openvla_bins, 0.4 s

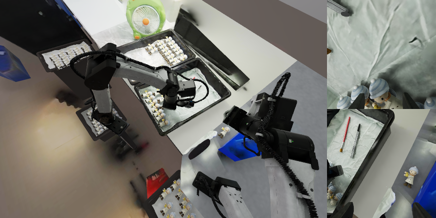R 270 36 536, 2 -17 99, 86 51 7, 70. L 40 -29 762, 4 24 97, -22 95 -23, 44. Camera 721, 0 -45 -90

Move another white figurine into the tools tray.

128 128 128 128 128 128 190 128 130 136 128 128 128 121
